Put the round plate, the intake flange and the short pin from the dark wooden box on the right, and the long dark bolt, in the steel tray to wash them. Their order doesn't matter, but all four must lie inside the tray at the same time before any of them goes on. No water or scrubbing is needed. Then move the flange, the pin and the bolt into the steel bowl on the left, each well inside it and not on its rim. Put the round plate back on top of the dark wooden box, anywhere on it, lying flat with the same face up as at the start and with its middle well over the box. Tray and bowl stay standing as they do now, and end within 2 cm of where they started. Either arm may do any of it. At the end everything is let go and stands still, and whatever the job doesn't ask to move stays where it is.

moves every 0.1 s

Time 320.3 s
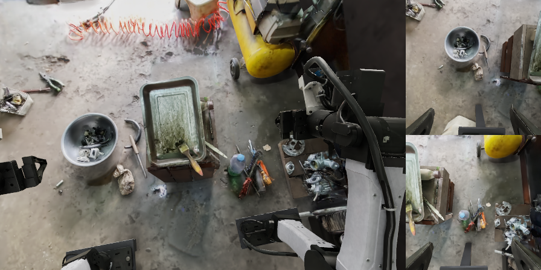C571 R561629306490587549599503515092 L395632275490587548598502518092

R504509502500501500462
R508517504499502500462
R513527505499504500482
R517531506499505501500
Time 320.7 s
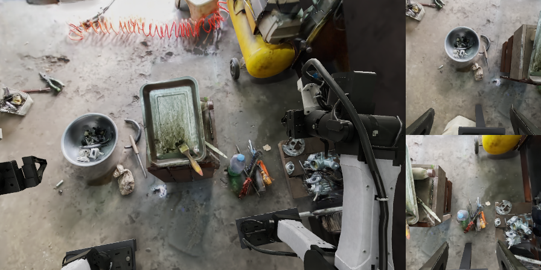C571 R563635308491588547599503512054 L395632275490587548598502518092

R518533505499505501500
R518533505499505501500
R516532504499505501500
R516532504499506501500
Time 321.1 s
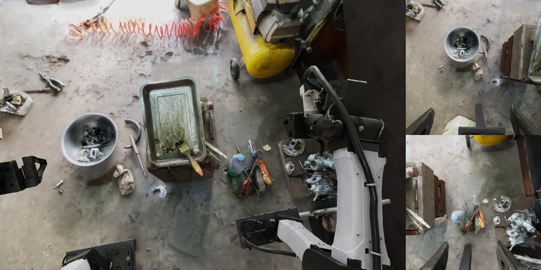C571 R570650311495589544600504504054 L395632275490587548598502518092

R517533505499506501500
R518534506498508501500
R518536506497509501500
R518539506496510502500
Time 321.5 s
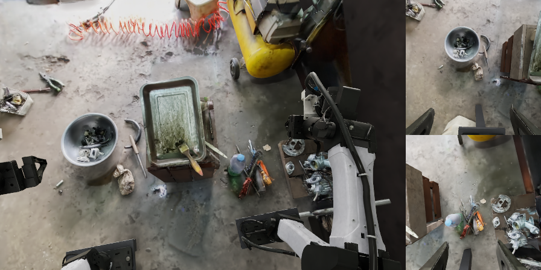C571 R575660313497590544600504498054 L395632275490587548598502518092

R519541506495511502500
R520541506495512501500
R520540506495512501500
R521540505494513501500
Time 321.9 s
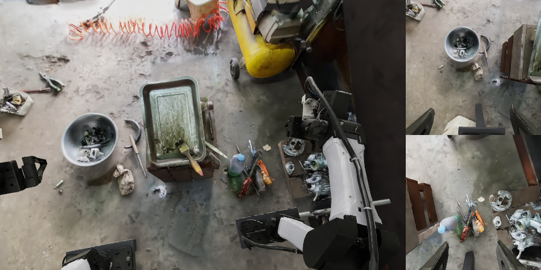C571 R581675316500592540599506487054 L395632275490587548598502518092

R522540505495513501500
R522541505495513501500
R522541504494513501500
R521541504494514501500
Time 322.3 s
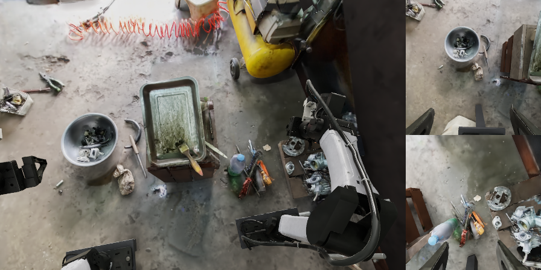C571 R587688319503594535597507475054 L395632275490587547598502518092

R521541504495514500500
R521541503495514500500
R521541503494513500500
R522541502494513501500
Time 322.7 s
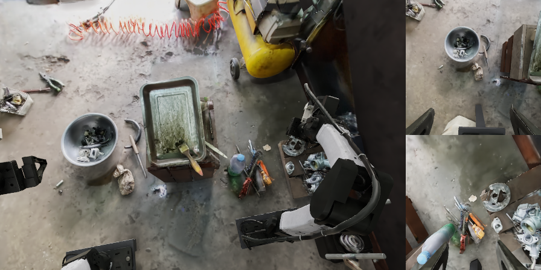C571 R592700321505595531594506465054 L395632275490587547598502518092

R522540504495513500500
R523538506496513500500
R523536509497513499500
R524534512498512499500
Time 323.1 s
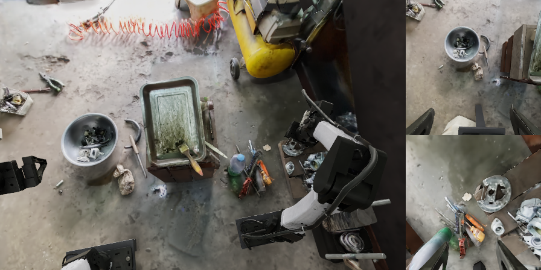C571 R597717322507597522588505454054 L395632275490587547598502518092

R525532514499512499500
R525533514499511499500
R525534513499511498500
R524535513499510498500
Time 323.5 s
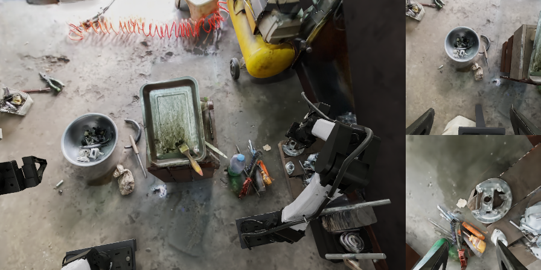C571 R603729324508598518584504445054 L395632275490587547598502518092

R523535512499510498500
R523534511499509498500
R518523509500507498500
R516519508500506498500
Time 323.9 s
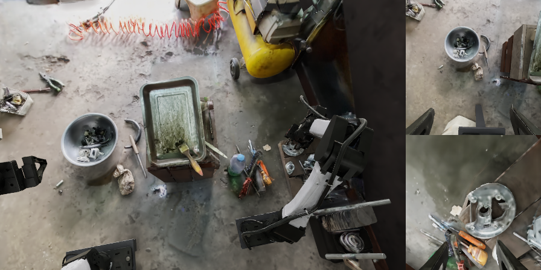C571 R607740326508598515580502440054 L395632275490587547598502518092

R516517509501505498500
R516518509501504498500
R514517506500504498500
R512511505501503498500
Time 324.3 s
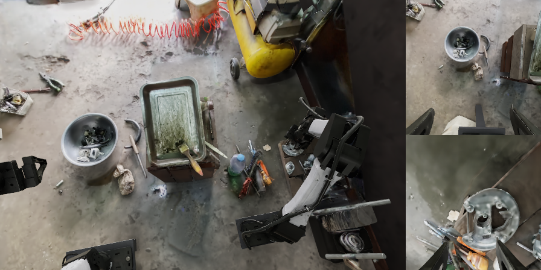C571 R609746327509599514579502438054 L395632275490587547598502518092

R511508506502502498500
R510508506502502498500
R509509505501502498500
R508510504
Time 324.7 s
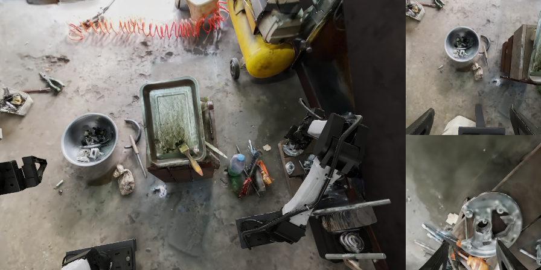C571 R609749327509599515578502438054 L395632275490587547598502518092

R508509504
R508509505
R508506505
R508503505
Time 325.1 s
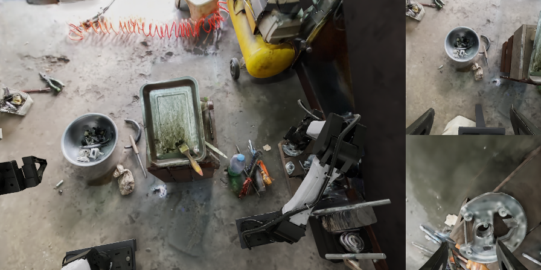C571 R609752327509599514578502438054 L395632275490587547598502518092

R508501505501502498500
R508500505501502498500
R508501505501502498500
R508501505
R507501503
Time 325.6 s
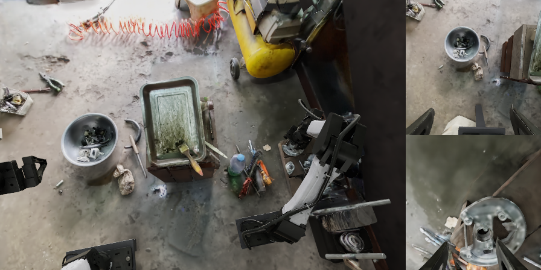C571 R610752328510598515578502438054 L395632275490587547598502518092

R505501501
R503500500
hold
hold
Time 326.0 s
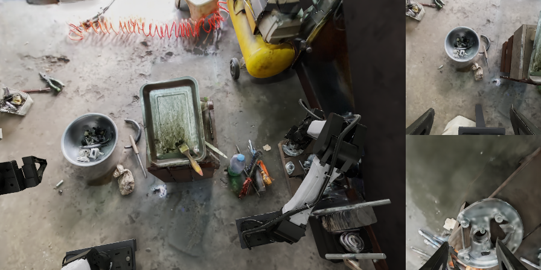C571 R611752328511598515577501437054 L395632275490587547598502518092

hold
R501503500500499500500
R501506499500498500500
R501505498
R500506497
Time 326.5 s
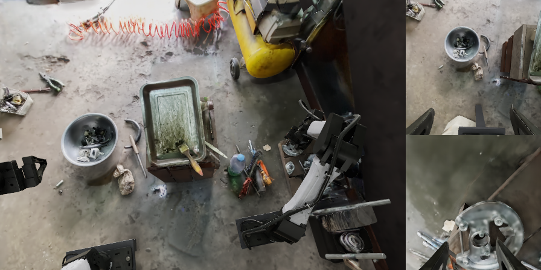C571 R612753328511598515577501436054 L395632275490587547598502518092

R500506497500496500500
R500506497500496500500
R499506496499496501500
R497505495499496501500
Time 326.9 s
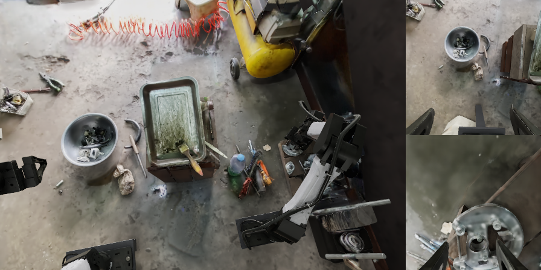C571 R613754328512598516577501437054 L395632275490587547598502518092

R497504497499496501500
R497502498499496501500
R496502497499497501500
R496502498499497501500
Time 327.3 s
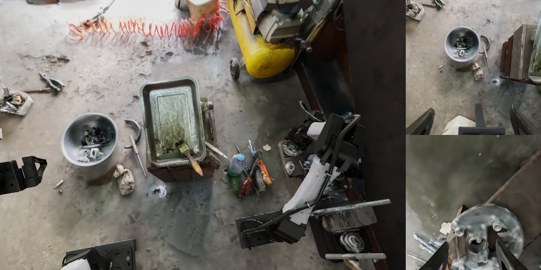C571 R613755328512598516578501437054 L395632275490587547598502518092

R497502498499497501500
R497502498
R497501498
R497501498
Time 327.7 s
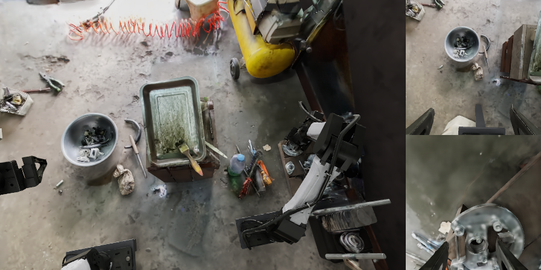C571 R613755328512598516579500439054 L395632275490587547598502518092

R497501498
R498501498
R498500498
R498500498
R499500498
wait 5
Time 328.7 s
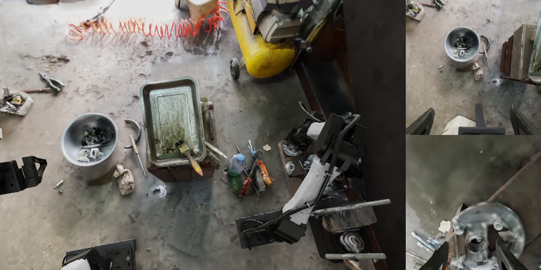C571 R613755327511598515580500439054 L395632275490587547598502518092

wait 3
R499502500
R498505499
R498505499
R498507499
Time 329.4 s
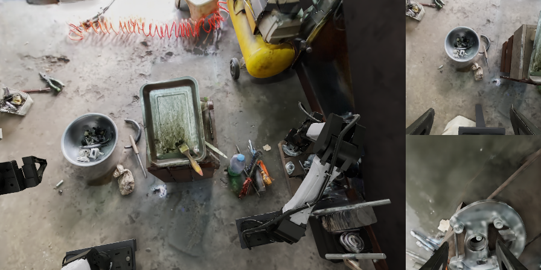C571 R612756327511598515580500439054 L395632275490587547598502518092

R498509499
R497510498
R497509498
R497507499
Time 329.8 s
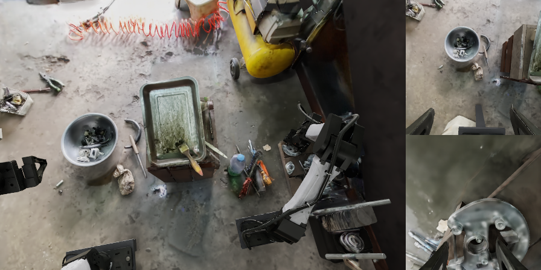C571 R612757326511598515580500439054 L395632275490587547598502518092

R498506500
R498505500
R498505500
R498505500
R498505501
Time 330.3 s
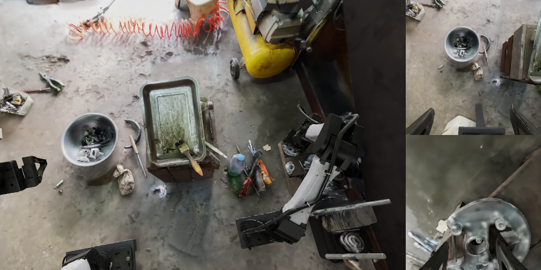C571 R612758326511598515580500439054 L395632275490587547598502518092

R498504501
R498503501
R500501501501500500460
R500501501501500500460
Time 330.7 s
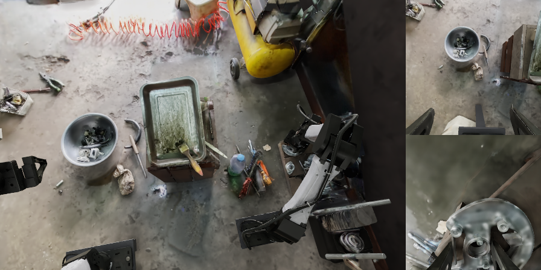C571 R612759326511598516580501439043 L395632275490587547598502518092

R500501500500500500460
R500500500500500500460
R500501500500500500460
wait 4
R502497502501500499490
R503493505
R502486505
R502480505
R494470505
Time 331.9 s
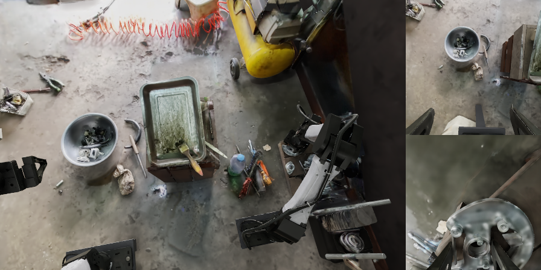C571 R611759325510598515580501439043 L395632275490587547598502518092

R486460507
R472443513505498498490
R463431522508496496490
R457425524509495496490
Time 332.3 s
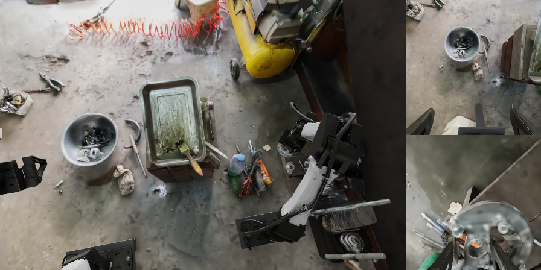C571 R600747325508599515582501443025 L395632275490587547598502518092

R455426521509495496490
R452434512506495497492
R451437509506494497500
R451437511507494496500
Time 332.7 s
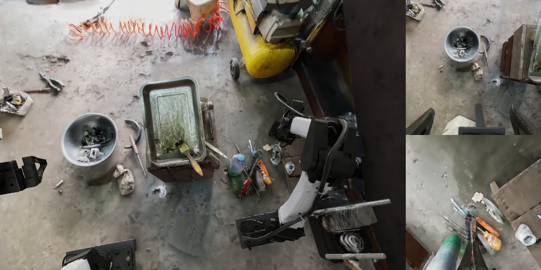C571 R583729327507598518587503451000 L395632275490587547598502518092

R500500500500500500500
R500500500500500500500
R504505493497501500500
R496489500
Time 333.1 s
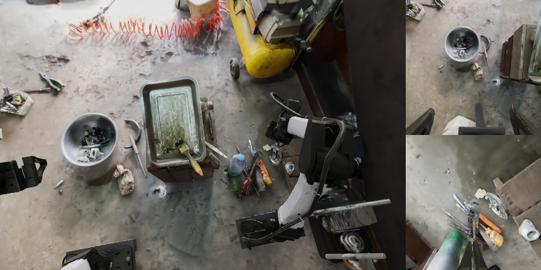C571 R581730326507598517587502451000 L395632275490587547598502518092

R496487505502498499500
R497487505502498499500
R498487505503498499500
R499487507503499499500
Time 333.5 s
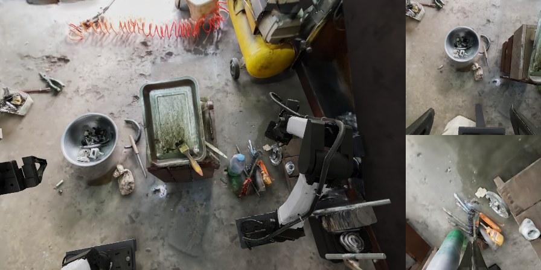C571 R580729326507598517587502451000 L395632275490587547598502518092

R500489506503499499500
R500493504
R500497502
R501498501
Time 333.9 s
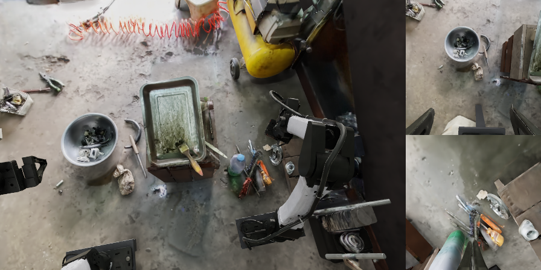C571 R580727327507598519588503452000 L395632275490587547598502518092

hold
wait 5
R501507499498503495540
R501515499497505490540
R501524497495508484534
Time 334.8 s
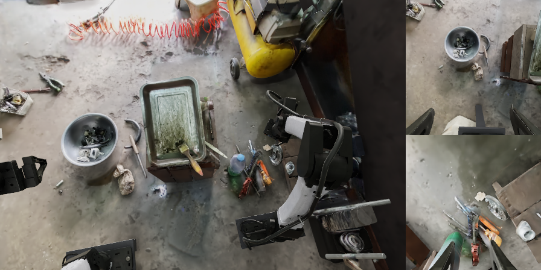C571 R580727328513597519588498452042 L395632275490587547598502518092

R502534494493512481512
R505541491491514479506
R508539494493516477500
R510536495494516476500
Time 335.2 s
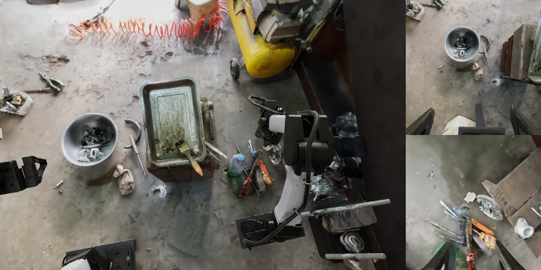C571 R578737327533594509581476447051 L395632275490587547598502518092

R510535493495516475500
R510535492495516475500
R510535492495516475500
R511534493497516474500
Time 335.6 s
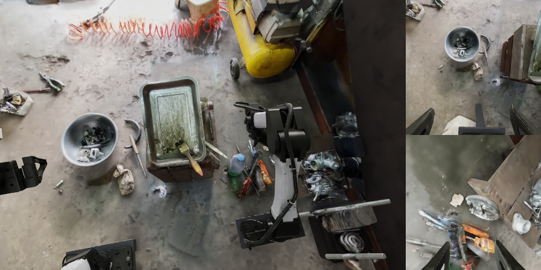C571 R579747326554584496567454442051 L395632275490587547598502518092

R512534494498515474500
R513534493499514474500
R514534492499514474500
R517535492501511478500
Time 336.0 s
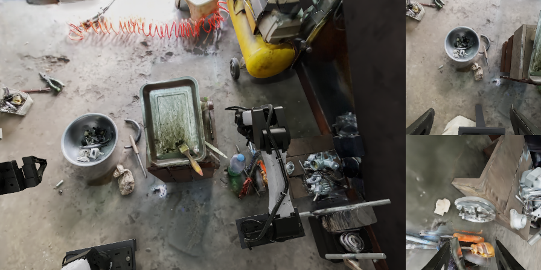C571 R580754324570570483550436441051 L395632275490587547598502518092

R517536493504508483500
R515529491503506488500
R516524489501505490500
R516523489500504491500
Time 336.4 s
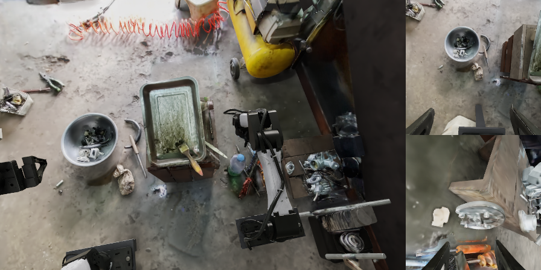C571 R583762325577561481538433437051 L395632275490587547598502518092

R516523488500504492500
R516522486499504493500
R515518485498504494500
R515517486498504495500
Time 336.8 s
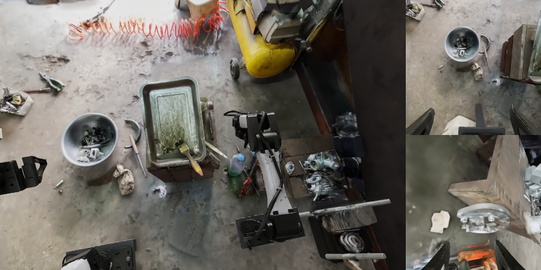C571 R584766325579558480535431436051 L395632275490587547598502518092

R515517486499503495500
R515518486499503495500
R515519485498503495500
R514518486498503495500
